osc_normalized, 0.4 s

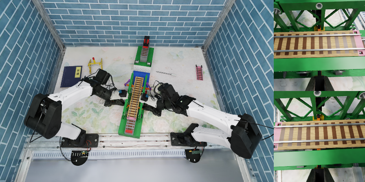R 158 -60 119, 15 70 -70, 98 -22 -1, 13. L 186 74 119, -15 -72 -67, -98 20 -1, 14. Camera -171 13 890, 49 -3 -87, -1 -100 2

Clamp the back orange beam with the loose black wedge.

[0.008, 0.018, -0.005, 0.002, 0.002, 0.008, 1.00, -0.011, -0.028, 0.002, 0.007, 0.004, 0.012, 1.00]
